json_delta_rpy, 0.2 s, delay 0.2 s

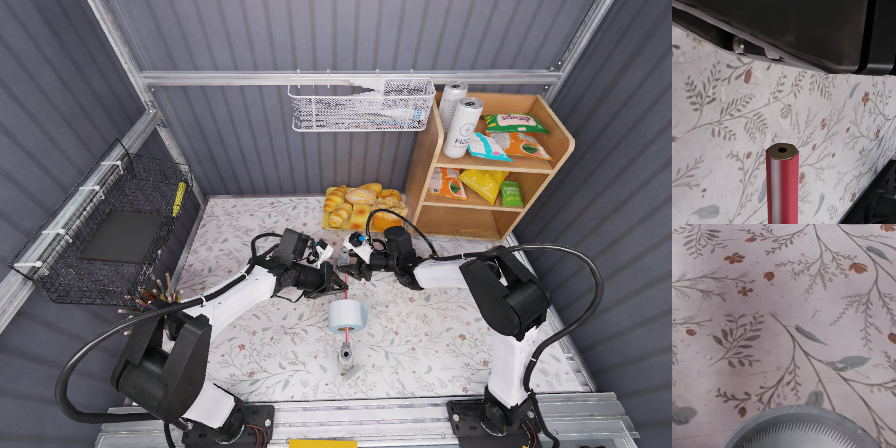R 389 31 78, 27 89 -35, 95 -30 -2, 55. L 276 36 126, 4 -82 -58, -7 -58 81, 7. Camera -60 57 791, 64 -1 -77, -2 -100 -1

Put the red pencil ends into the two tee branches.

{"right": {"grip": 0.50}, "left": {"grip": 0.00}}
